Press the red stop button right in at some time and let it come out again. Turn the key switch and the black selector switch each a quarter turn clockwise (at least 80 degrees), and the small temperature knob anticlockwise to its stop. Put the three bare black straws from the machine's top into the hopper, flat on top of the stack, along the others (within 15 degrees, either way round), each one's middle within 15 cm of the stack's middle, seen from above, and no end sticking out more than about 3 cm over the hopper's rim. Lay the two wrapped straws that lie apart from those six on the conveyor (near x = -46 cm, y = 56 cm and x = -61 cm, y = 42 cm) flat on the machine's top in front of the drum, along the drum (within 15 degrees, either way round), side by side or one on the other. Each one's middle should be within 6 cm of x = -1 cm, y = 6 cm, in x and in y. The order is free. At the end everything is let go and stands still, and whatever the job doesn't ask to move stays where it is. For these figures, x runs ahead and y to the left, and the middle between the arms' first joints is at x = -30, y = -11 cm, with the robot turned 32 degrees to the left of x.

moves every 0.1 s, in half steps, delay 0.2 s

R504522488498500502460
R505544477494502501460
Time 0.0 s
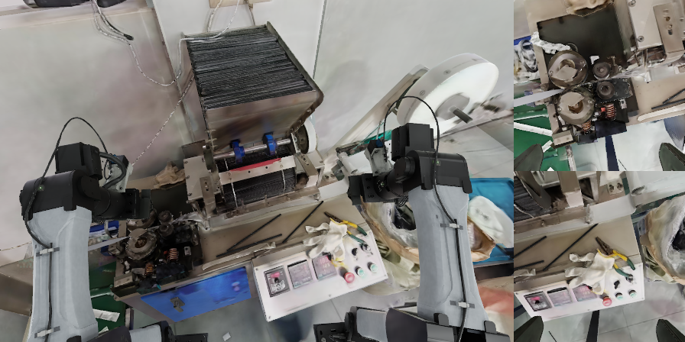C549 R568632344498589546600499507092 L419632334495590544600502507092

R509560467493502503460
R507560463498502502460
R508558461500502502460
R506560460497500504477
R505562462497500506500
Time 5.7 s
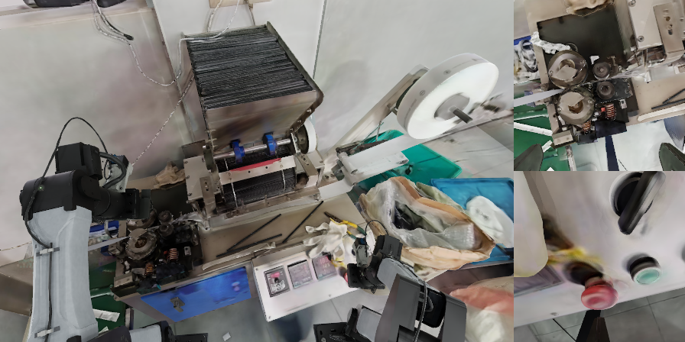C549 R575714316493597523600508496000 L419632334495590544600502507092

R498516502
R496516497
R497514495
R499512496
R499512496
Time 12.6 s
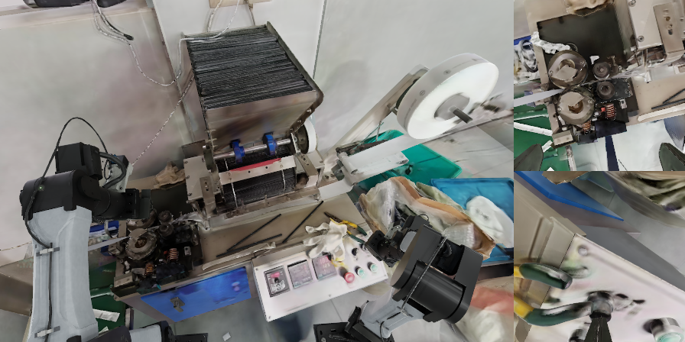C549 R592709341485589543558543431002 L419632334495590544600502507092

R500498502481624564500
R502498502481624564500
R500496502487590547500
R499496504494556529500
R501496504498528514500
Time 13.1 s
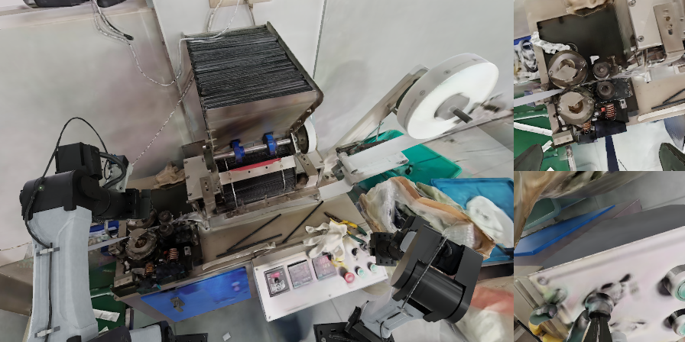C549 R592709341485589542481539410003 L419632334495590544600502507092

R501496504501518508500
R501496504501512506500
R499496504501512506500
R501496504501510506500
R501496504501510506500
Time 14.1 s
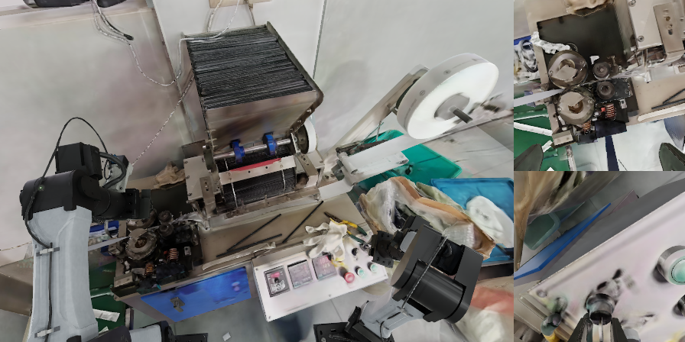C549 R592709341485589543469537412020 L419632334495590544600502507092

R499496504
R501484496502498498500
R504472488503494496500
R506460485505488493500
R514446490512484488500
R516456498518450470500
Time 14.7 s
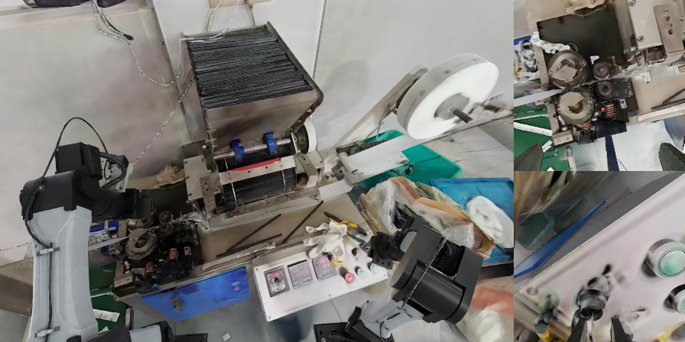C549 R591708339483590540470534411021 L419632334495590544600502507092

R514468504523418453500
R509476509527392441500
R507478507528378435500
R507480507528372431500
R509480509528370429500
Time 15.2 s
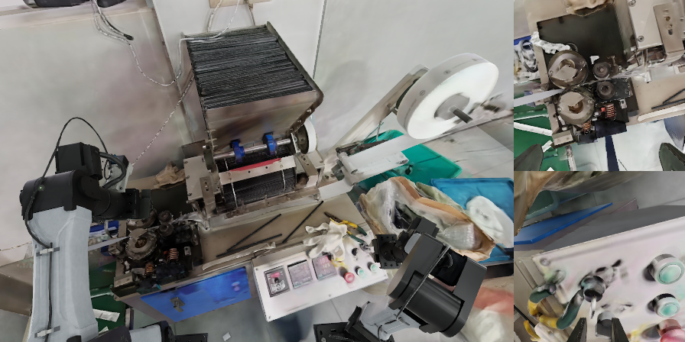C549 R592705337484590541510543410021 L419632334495590544600502507092

R497480506524398445506
R486480500520428458506
R467482493517446468500
R450490483512454473500
R456498482507466481500
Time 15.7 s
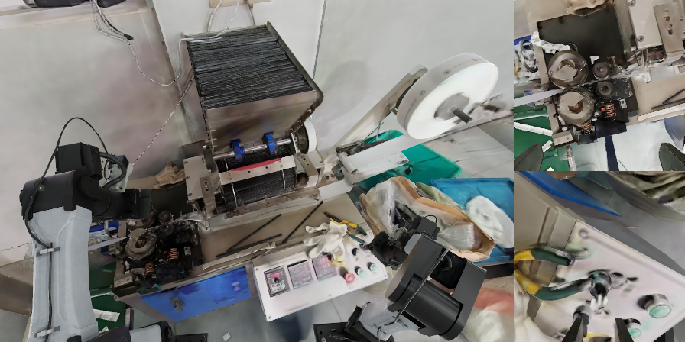C549 R591703337486589544574539445027 L419632334495590544600502507092

R466506487504472484500
R471512492504478486500
R469516491504480486500
R477516493503486490500
R486516496501492492500
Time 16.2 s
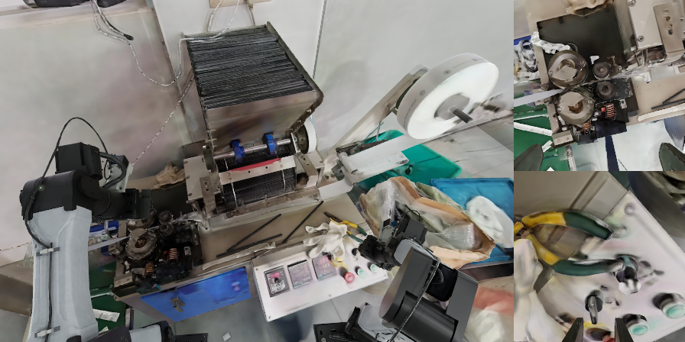C549 R583705336485588545586534461027 L419632334495590544600502507092

R492516499501496496500
R490520499
R489526494
R487526492
R489520490
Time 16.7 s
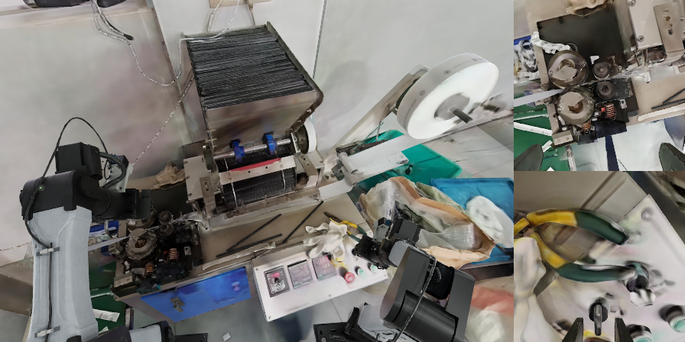C549 R583706338487587547588532465027 L419632334495590544600502507092

R492516489
R492512489
R492512489
R492510487
R492510487
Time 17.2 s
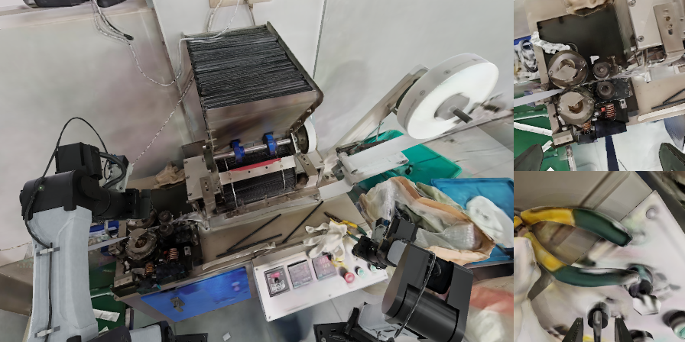C549 R582708338486588546588532465027 L419632334495590544600502507092

R492510487
R492510487
R492510489
R495508491
R498502498
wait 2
R498502498500500498473
R498502498500500498473
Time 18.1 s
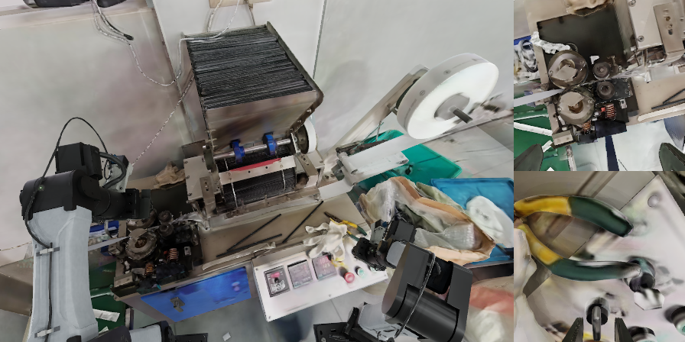C549 R581709337486588545588532465027 L419632334495590544600502507092

R500502498498500498491
R503502496498500498494
R503502496498500498494
R503502496498500498494
R503502496492534515494
R503502496487568534494
R503502496483596548494
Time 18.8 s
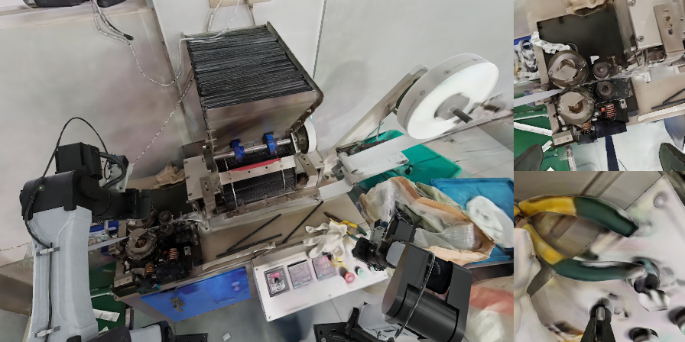C549 R581709337485588545587534463006 L419632334495590544600502507092

R503502496480610556494
R503502496479616560494
R502502498479618562494
R500502498479620562494
R500500498479620564494
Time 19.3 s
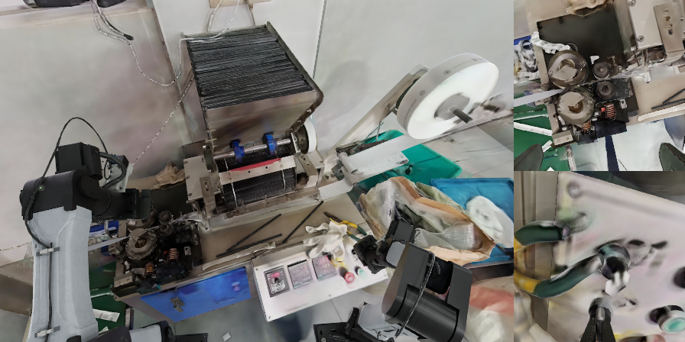C549 R581709337485588544535547419007 L419632334495590544600502507092

R500500500479622564494
R500500500479622564494
R500500502485588544494
R500498502492554527494
R502498502496526514494
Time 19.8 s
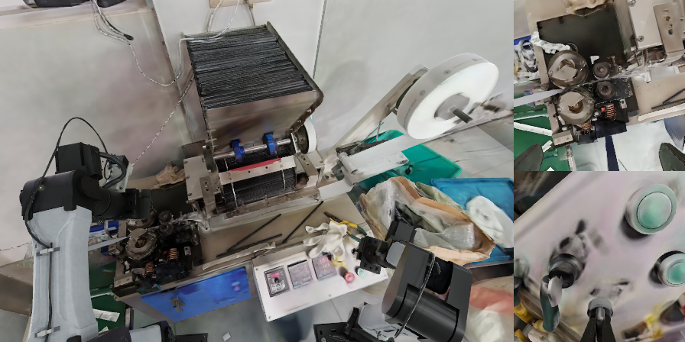C549 R581709337484589543463536414007 L419632334495590544600502507092

R502498502497522510494
R502498502497520510494
R502498502497520510494
R502498502497520510494
R501498504497520510494
R502498502497520510516
R502498502497520510516
R502498502499516508512
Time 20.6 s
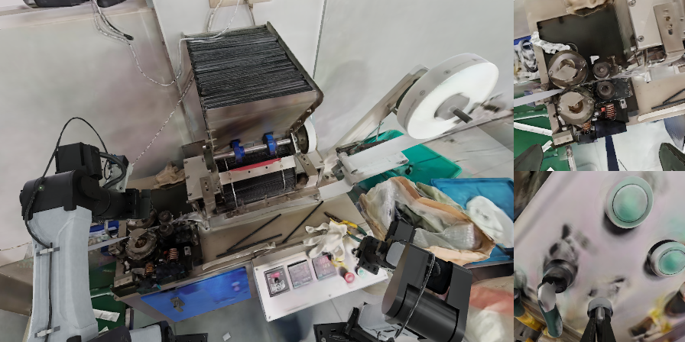C549 R581709337484589543453532418009 L419632334495590544600502507092

R502498502499508504500
hold
hold
R503476490501496496500
R507454479503492494500
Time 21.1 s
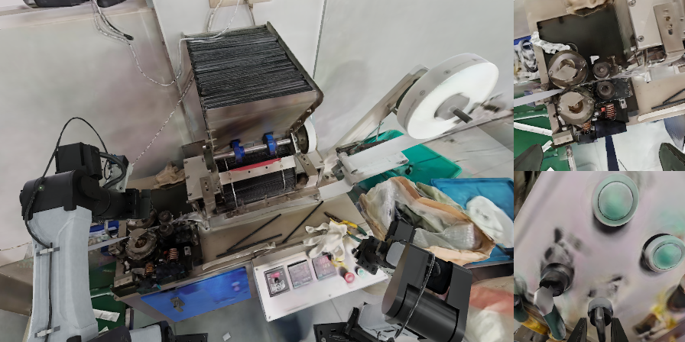C549 R581709337484589543447529421021 L419632334495590544600502507092

R509416469506480487513
R507394463511468481512
R492404487516458472506
R471426502517450468500
R447456500506448471500
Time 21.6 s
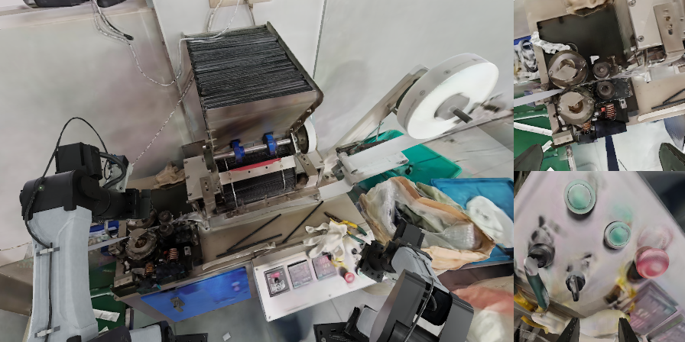C549 R578698327483591539456528415033 L419632334495590544600502507092

R439468499502452472500
R440472497500454470500
R440474495498458469500
R440476493500462470500
R442476498502466472500
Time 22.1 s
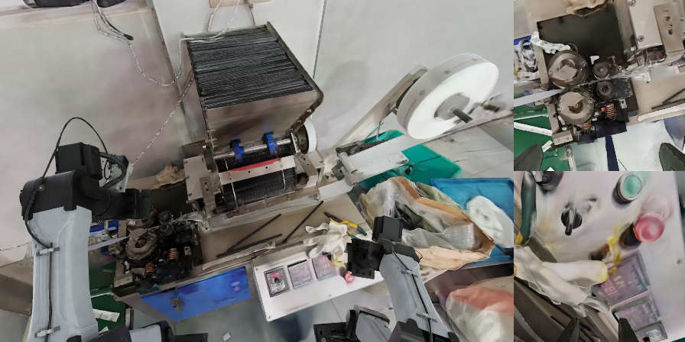C549 R562693324482593531495531405033 L419632334495590544600502507092

R442476498506468473500
R440480497508468473500
R438486493512470475500
R438490493515470478500
R464490501514484484500
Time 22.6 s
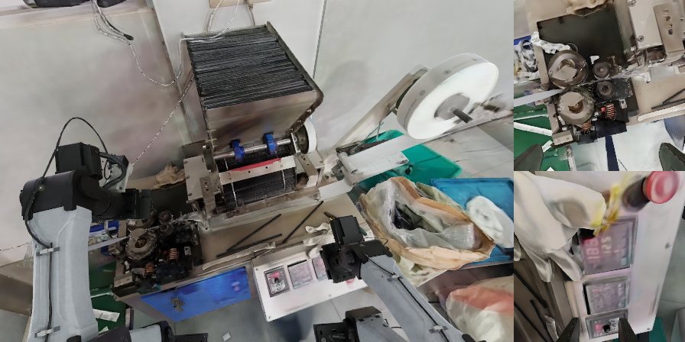C549 R545694320487596524532527409033 L419632334495590544600502507092

R464498499518486486500
R455510491520480485500
R464514487514484486500
R468522481514484484500
R460526482518480484500
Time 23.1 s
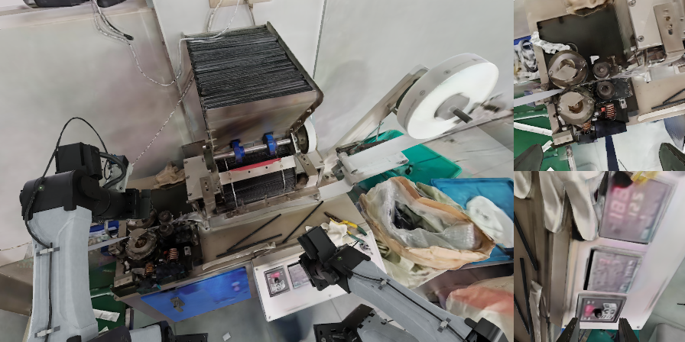C549 R533694316488594531552533421033 L419632334495590544600502507092

R468522485516484486500
R468524483516484486500
R458524484520480487500
R468520487516484486500
R475528494516486486500
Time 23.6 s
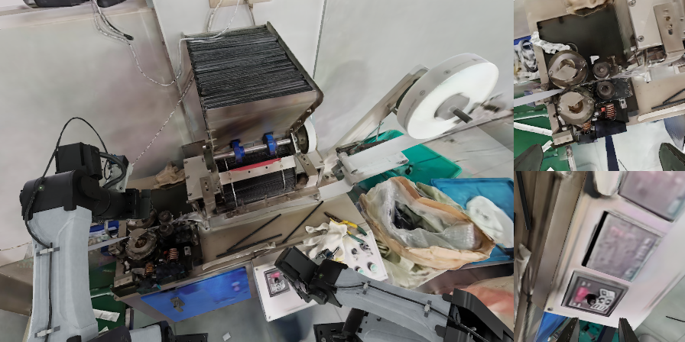C549 R521699311486592538568536436033 L419632334495590544600502507092

R471532502518486488500
R482528501514488490500
R499532510510494489500
R501530520509498493500
R503534519507498491500
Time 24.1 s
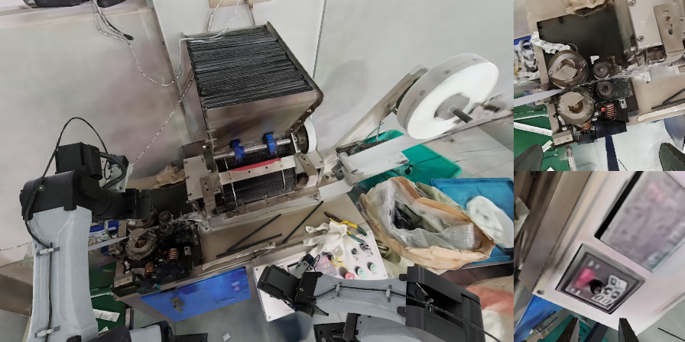C549 R513705310485589542575538446033 L419632334495590544600502507092

R510526516505498491500
R512522516505498491500
R512518518505500493500
R512518516505500493500
R512518516503500492500
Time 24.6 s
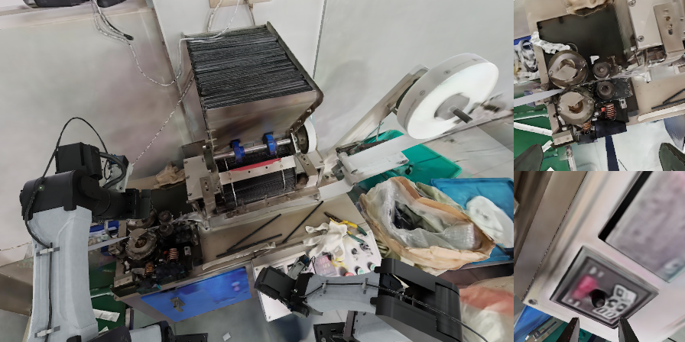C549 R512710312485589543576538447033 L419632334495590544600502507092

R512518516503500492500
R512518516503498492500
R512514512503498494500
R513508508503498492500
R513506506503498494500
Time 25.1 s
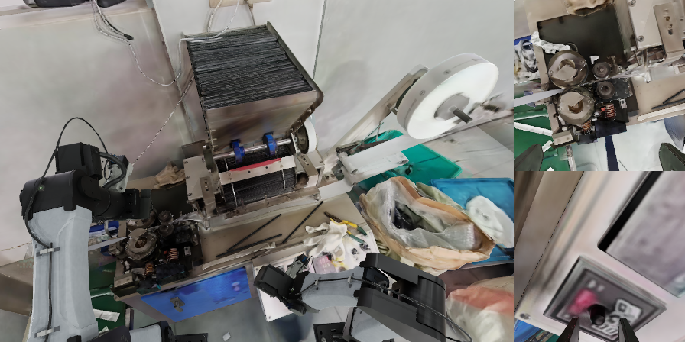C549 R511713314486589544576538447033 L419632334495590544600502507092

R511504506503498494500
R511502506503500494500
R511502506503500494500
R511502506
R511502506
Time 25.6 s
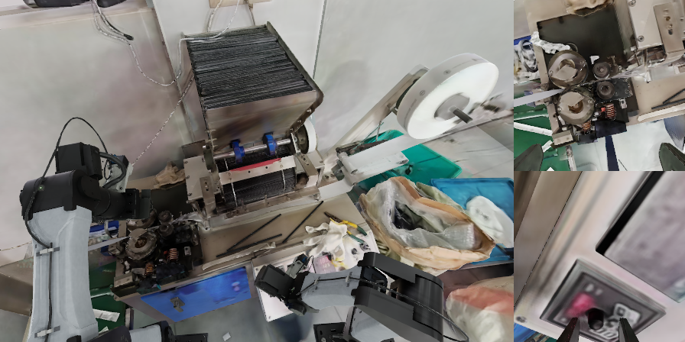C549 R512714314486589544577538448033 L419632334495590544600502507092

R511502506
R509502505
R509502505
R509502505
R507502505
R507500505
R507500505
R507500505
R505500505
R506500503
R506500503
R508500503
R506500503
R506500503
R506500503
R506500503
R506500503
R506500503
R506500503
R504500501
hold
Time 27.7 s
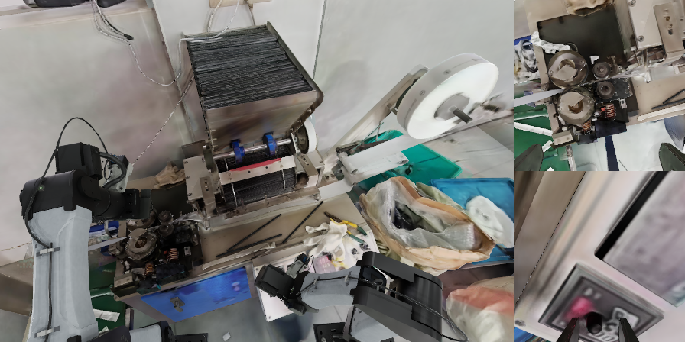C549 R512714314487588545577537448033 L419632334495590544600502507092

hold
R504500501500500500467
R504502501500500500467
R508504497497500495487
R508504497497500495486
R507504497496500497486
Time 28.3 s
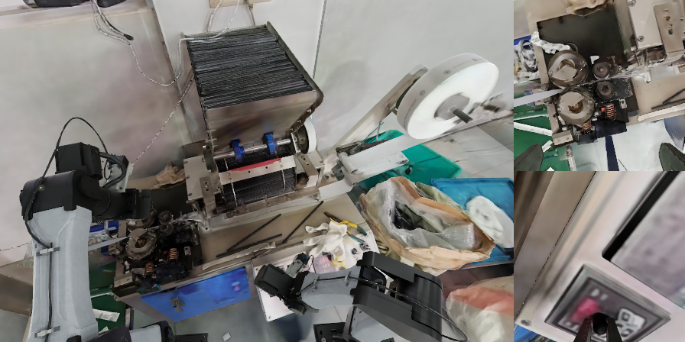C549 R511713315486588546576539449014 L419632334495590544600502507092

R507504497503460476490
R507504497511420453490
R508504497517388436490
R508504497521370428490
R509504495521362422490
R511506495522360420490
R511506495522358420490
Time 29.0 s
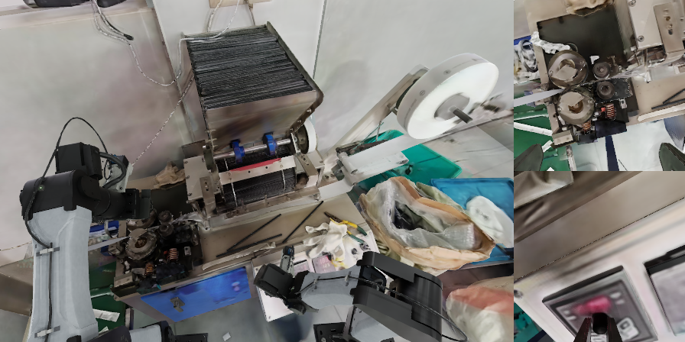C549 R511713315486587547599513506014 L419632334495590544600502507092

R513506496524358419490
R515506496524356419490
R517506496524356417490
R516506498524358417490
R516506498526358417490
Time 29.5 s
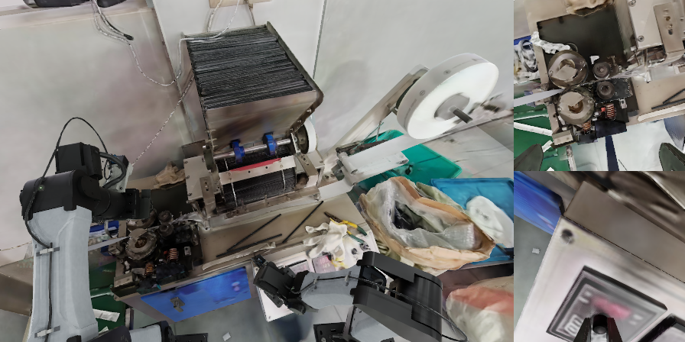C549 R511713315484587546554469578014 L419632334495590544600502507092

R518504501526358417490
R518504501528358417490
R518504503521398438490
R518504503514436458490
R518504505510462471490
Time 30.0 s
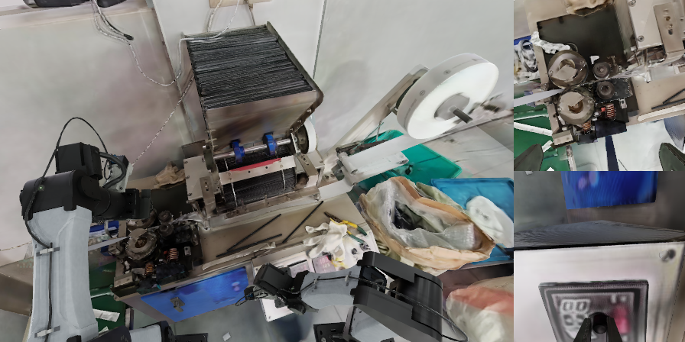C549 R511713314482588545468452582014 L419632334495590544600502507092

R518504505507476479490
R518504505507482481490
R518504505507484483490
R518504505506486485490
R518504505506488485490
